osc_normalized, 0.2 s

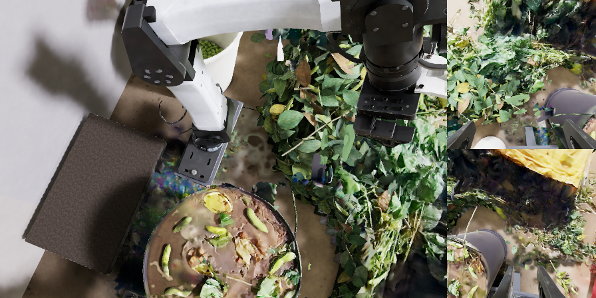R 277 -218 498, 44 8 -90, 17 -99 0, 27. L 277 277 494, 45 0 -89, -1 -100 0, 95. Camera 119 20 962, -10 25 -96, 94 35 -1

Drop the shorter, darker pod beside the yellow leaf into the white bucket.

[-0.067, 0.323, -0.099, 0.013, 0.107, 0.201, 0.45, 0.000, 0.000, 0.000, 0.000, 0.000, 0.000, -1.00]
